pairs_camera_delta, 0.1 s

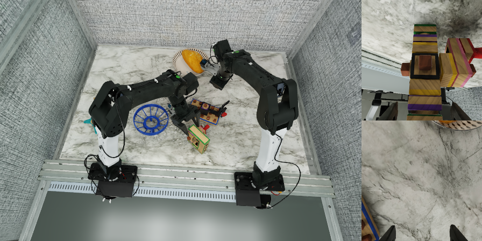R 181 -186 942, -1 11 99, 58 -81 10, 56. L 46 35 827, 40 77 50, 73 -60 33, 56. Camera 865, 0 -46 -89

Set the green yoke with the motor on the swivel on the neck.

R: rotation rx=+0.0 ry=+0.0 rz=+0.1 grip=+1 | L: position x=+4 y=+7 z=+6 rotation rx=+0.4 ry=+0.4 rz=+0.3 grip=+1
